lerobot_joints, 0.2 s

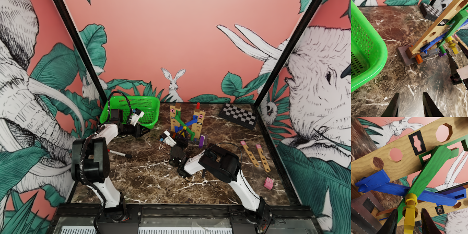R joints 59 132 65 72 72 -71, 385 9 129, 97 -25 1, -11 -37 92, 32. L joints 7 100 64 -25 52 23, 398 216 142, 38 -76 -53, -63 -63 45, 32. Camera -122 54 879, 64 0 -77, 1 -100 1
{"right_j1.pos": 58.8, "right_j2.pos": 132.3, "right_j3.pos": 64.6, "right_j4.pos": 72.4, "right_j5.pos": 72.1, "right_j6.pos": -71.5, "right_grip.pos": 34, "left_j1.pos": 7.0, "left_j2.pos": 100.0, "left_j3.pos": 64.0, "left_j4.pos": -24.9, "left_j5.pos": 52.3, "left_j6.pos": 23.3, "left_grip.pos": 34}

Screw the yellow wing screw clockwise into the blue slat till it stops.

{"right_j1.pos": 59.0, "right_j2.pos": 132.0, "right_j3.pos": 64.4, "right_j4.pos": 73.3, "right_j5.pos": 72.7, "right_j6.pos": -71.3, "right_grip.pos": 20, "left_j1.pos": 7.0, "left_j2.pos": 100.0, "left_j3.pos": 64.0, "left_j4.pos": -24.9, "left_j5.pos": 52.3, "left_j6.pos": 23.3, "left_grip.pos": 34}
